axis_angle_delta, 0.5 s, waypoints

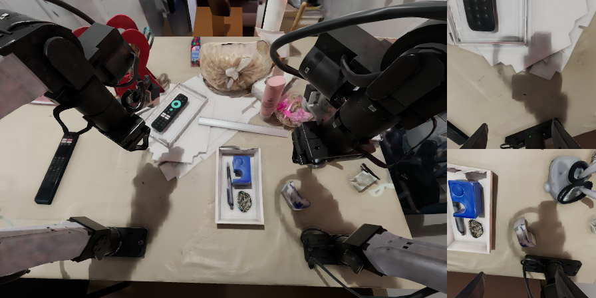R 185 -175 201, 0 0 -100, 14 -99 0, 65. L 232 222 159, -1 1 -100, -51 -86 0, 60. Camera 52 -3 550, 38 2 -92, 3 -100 -1

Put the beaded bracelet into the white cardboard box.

done
